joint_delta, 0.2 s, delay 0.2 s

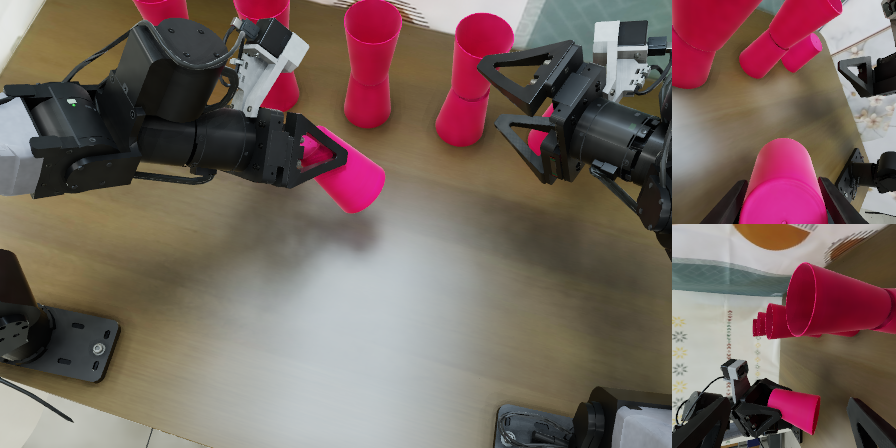R joints 6 64 35 -2 -51 53, 287 -145 189, 46 83 -32, 1 -36 -93, 91. L joints -47 69 36 0 16 -42, 218 19 141, 35 -76 -54, -38 -64 66, 49. Camera -96 -68 705, 39 9 -92, 21 -98 -1

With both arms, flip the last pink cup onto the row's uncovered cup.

R605516387905548818501 L503466451672489313498
